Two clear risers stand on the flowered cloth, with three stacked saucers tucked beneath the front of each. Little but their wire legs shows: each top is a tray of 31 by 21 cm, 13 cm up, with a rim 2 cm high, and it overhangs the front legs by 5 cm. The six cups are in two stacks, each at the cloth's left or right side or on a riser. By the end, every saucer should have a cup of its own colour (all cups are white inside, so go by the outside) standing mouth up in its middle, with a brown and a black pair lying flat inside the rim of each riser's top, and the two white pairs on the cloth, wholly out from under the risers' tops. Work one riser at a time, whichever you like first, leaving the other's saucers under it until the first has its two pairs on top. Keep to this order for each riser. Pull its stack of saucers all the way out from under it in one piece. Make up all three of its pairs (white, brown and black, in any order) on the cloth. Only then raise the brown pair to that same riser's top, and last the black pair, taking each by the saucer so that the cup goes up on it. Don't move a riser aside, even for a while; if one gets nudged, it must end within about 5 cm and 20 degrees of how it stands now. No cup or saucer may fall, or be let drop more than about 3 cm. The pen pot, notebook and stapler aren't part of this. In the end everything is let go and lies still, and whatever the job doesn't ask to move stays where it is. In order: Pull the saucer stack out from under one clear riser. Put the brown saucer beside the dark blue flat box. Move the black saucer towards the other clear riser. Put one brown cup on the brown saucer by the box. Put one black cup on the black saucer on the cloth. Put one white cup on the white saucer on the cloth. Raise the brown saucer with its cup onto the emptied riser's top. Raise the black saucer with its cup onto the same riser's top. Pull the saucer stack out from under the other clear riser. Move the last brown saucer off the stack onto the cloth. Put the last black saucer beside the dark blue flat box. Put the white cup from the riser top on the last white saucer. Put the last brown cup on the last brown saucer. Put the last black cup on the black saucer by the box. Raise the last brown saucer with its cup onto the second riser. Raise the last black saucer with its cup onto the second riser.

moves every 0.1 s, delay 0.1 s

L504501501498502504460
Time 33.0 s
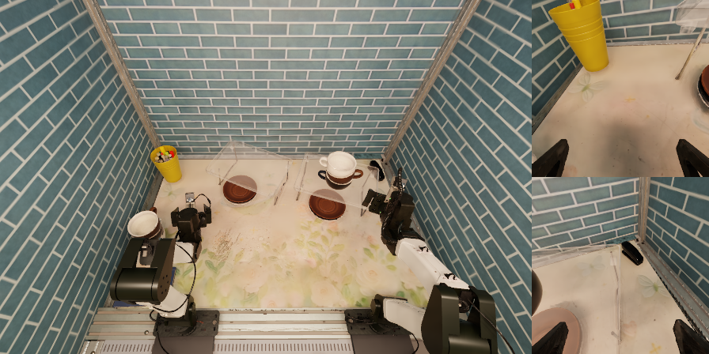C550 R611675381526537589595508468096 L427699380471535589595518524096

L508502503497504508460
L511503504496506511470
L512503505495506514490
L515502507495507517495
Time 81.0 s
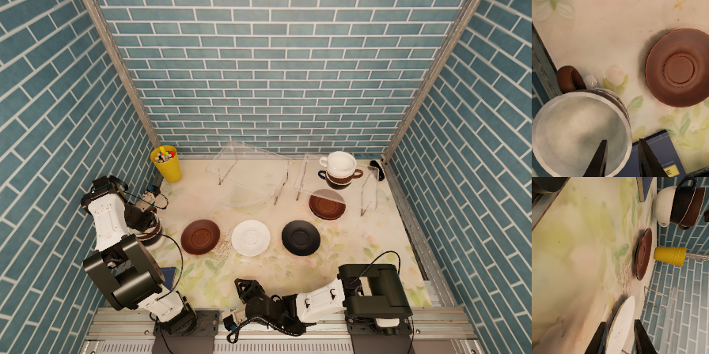C550 R476707311433544560466410528028 L402684354512595530591501459027

R481491495501494503500
R482491495501494503500
R485491497501495503500
R489492498501496503500
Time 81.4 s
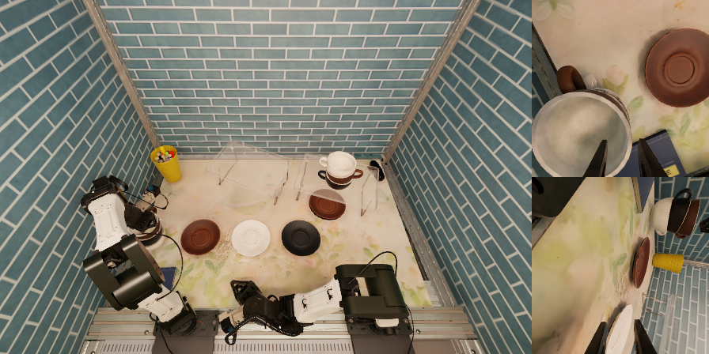C550 R473707310431544557466410527028 L402684354512595530591501459027

R491493499501497503500
R491493500501498503500
R492493500501498503500
R492493500501498503500
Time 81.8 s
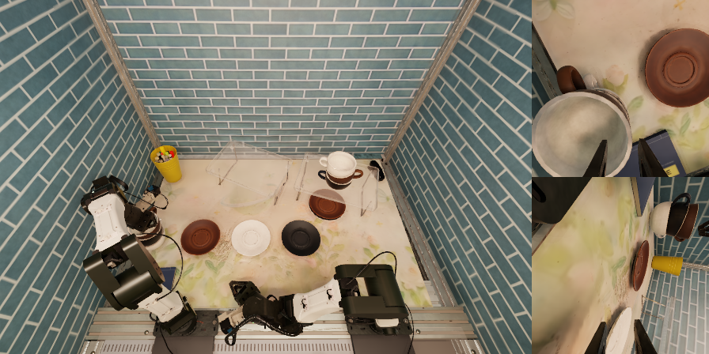C550 R473707309430543557465410526028 L402684354512595530591501459027

R493492500501499503500
R495494501
R497496501
hold
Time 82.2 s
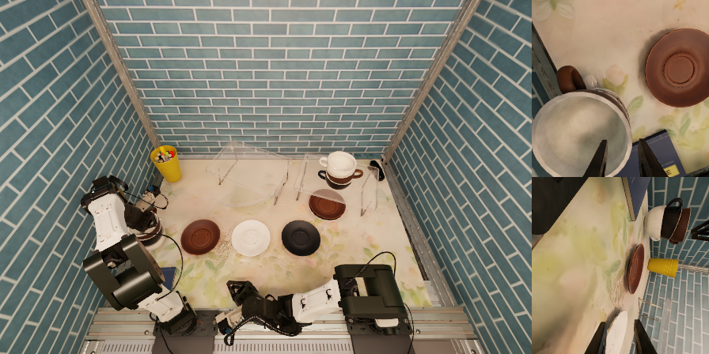C550 R471705309428541556467409525028 L402684354512595530591501459027

hold
hold
L502508494497500500500
L505516488495501501500
L504522489496501501500
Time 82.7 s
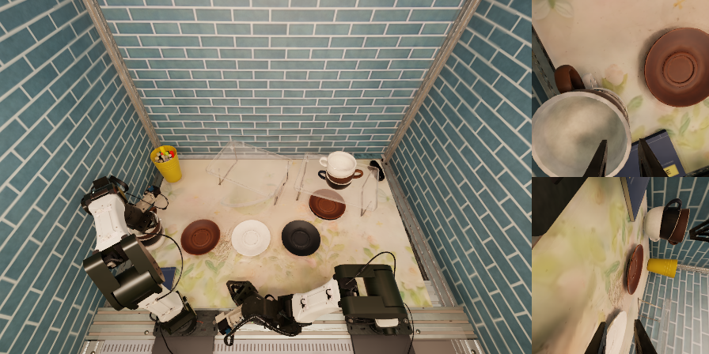C550 R471705309428541556467409525028 L403687352514595527591499459027

L500520496
L496516502501501503500
L495516504501501502500
L497511502
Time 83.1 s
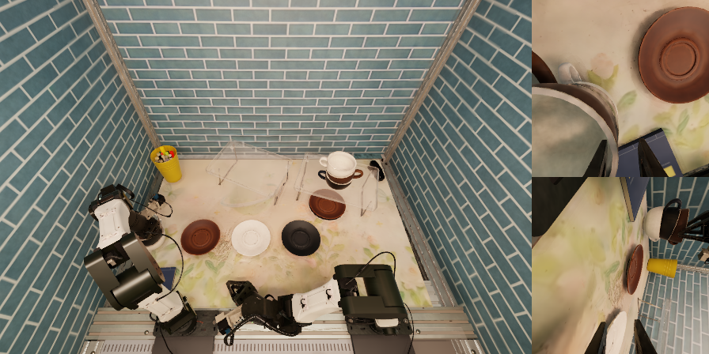C550 R471705309428541556467409525028 L404694350514596524591497459027

L498508501
L499503500500501501493
L499501500500501501493
L499501499500501501495
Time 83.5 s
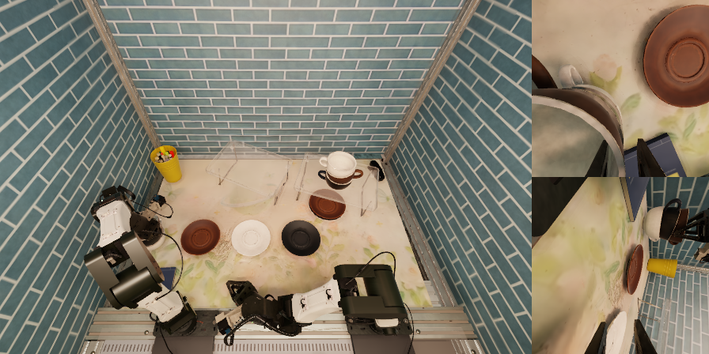C550 R471705309428541556467409525028 L403695351513596525591498459021

hold
L501501498
L501501498
L501501498499500500479
L500500498499500500479
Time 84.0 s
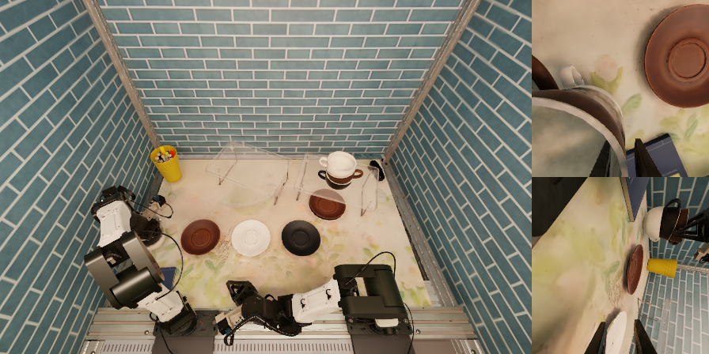C550 R471705309428541556467409525028 L403696351513596525591498459016

L501500498499500500490
L502500498499500499490
L502500497499500499490
L501488499501500500490
L500475501502500501491
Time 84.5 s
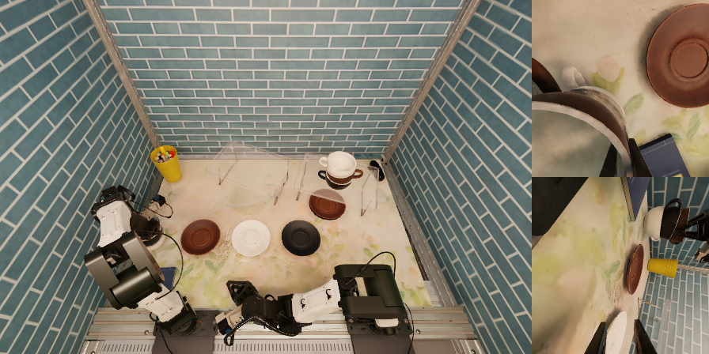C550 R471705309428541556467409525028 L403695351513596525591499458010

L501465500
L500458502504500501491
L498456505505499502491
L497457506506498502492
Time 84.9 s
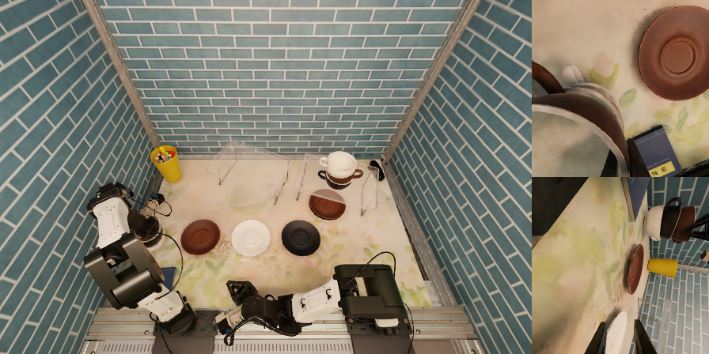C550 R471705309428541556467409525028 L404689350515596522591496458009

L510458510508497503492
L522460514510497504492
L528461518512497504492
L532463518513498505492
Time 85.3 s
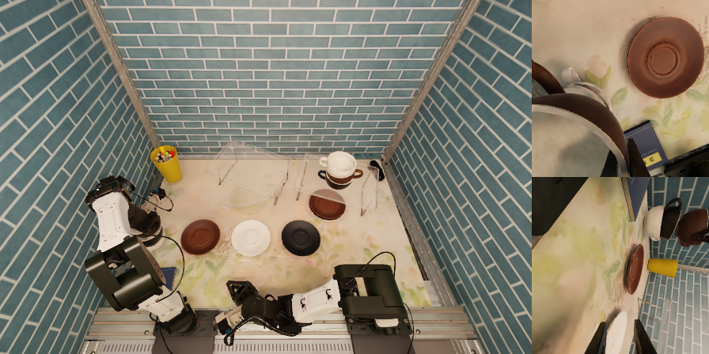C550 R471705309428541556467409525028 L411682350516596522591495458009

L532468517512498504492
L529473517512498504492
L530486516511498503492
L530497516511498503492
